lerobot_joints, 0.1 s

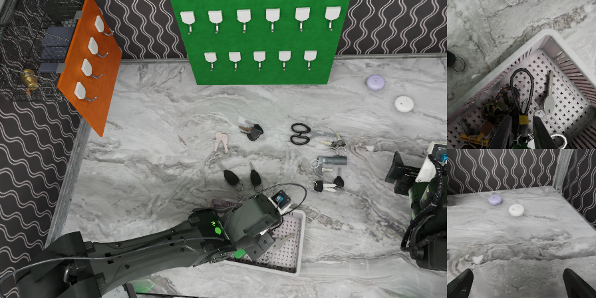R joints -2 90 14 57 6 5, 364 -343 88, 93 -16 -33, -18 -98 -4, 90. L joints -59 88 47 -20 -4 -9, 196 12 61, 31 -35 -88, -74 -67 1, 22. Camera -3 -1 868, 44 13 -89, 7 -99 -11
{"right_j1.pos": -2.3, "right_j2.pos": 89.8, "right_j3.pos": 13.9, "right_j4.pos": 56.8, "right_j5.pos": 6.3, "right_j6.pos": 4.7, "right_grip.pos": 100, "left_j1.pos": -59.4, "left_j2.pos": 88.3, "left_j3.pos": 47.1, "left_j4.pos": -20.2, "left_j5.pos": -3.8, "left_j6.pos": -9.1, "left_grip.pos": 24}

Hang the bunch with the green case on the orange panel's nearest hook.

{"right_j1.pos": -2.3, "right_j2.pos": 89.8, "right_j3.pos": 13.9, "right_j4.pos": 56.8, "right_j5.pos": 6.3, "right_j6.pos": 4.7, "right_grip.pos": 100, "left_j1.pos": -60.3, "left_j2.pos": 89.8, "left_j3.pos": 47.6, "left_j4.pos": -21.2, "left_j5.pos": -5.1, "left_j6.pos": -11.8, "left_grip.pos": 23}
